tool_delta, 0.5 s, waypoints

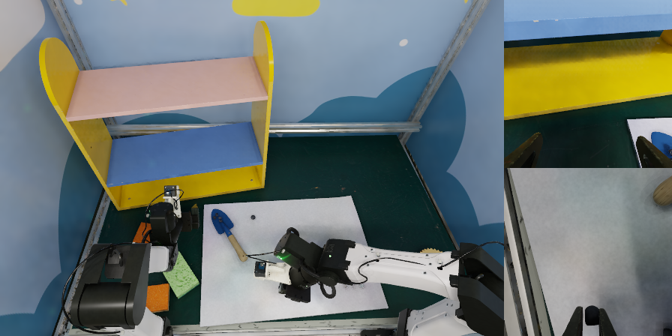R 97 814 260, -36 93 4, 13 1 99, 13. L -214 808 504, 1 46 89, 100 -3 0, 92. Camera 875, 1 77 64, 100 -2 0

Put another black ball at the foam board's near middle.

R496499526499504504495 L500500500
